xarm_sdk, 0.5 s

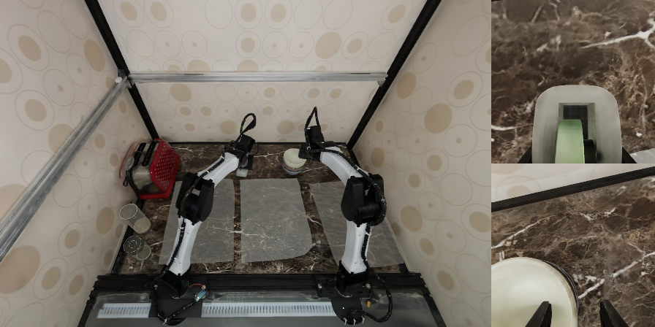R 543 -248 139, 62 -14 -77, -24 -97 -2, 36. L 522 69 91, 55 -7 -83, -13 -99 -1, 57. Camera -124 64 881, 63 -1 -77, -1 -100 0
right.set_servo_cartesian([543.0, -247.8, 138.9, -178.2, -39.5, -15.4])
right.set_gripper_position(324)
left.set_servo_cartesian([522.4, 69.0, 91.4, -179.2, -33.9, -8.2])
left.set_gripper_position(507)

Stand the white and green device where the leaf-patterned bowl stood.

right.set_servo_cartesian([546.5, -248.7, 109.5, -178.3, -38.9, -14.5])
right.set_gripper_position(326)
left.set_servo_cartesian([541.4, 90.2, 45.6, -179.0, -37.7, -1.0])
left.set_gripper_position(145)
